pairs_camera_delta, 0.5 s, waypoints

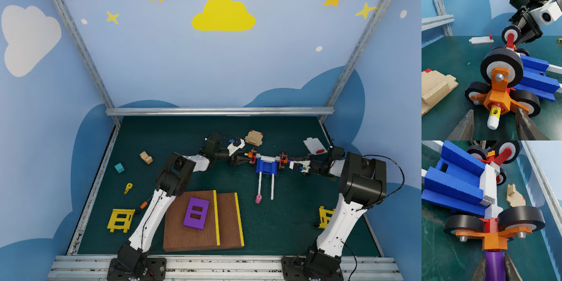R 375 96 1014, -71 -17 68, 13 -98 -12, 20. L 172 73 1048, 98 5 18, 7 77 -63, 46. Camera 892, -1 -63 -78

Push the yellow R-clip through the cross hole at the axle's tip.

R: position x=+0 y=+0 z=+0 rotation rx=+0.1 ry=+0.0 rz=+0.0 grip=-20 | L: position x=-20 y=-1 z=-1 rotation rx=-0.1 ry=-0.3 rz=-0.3 grip=+1
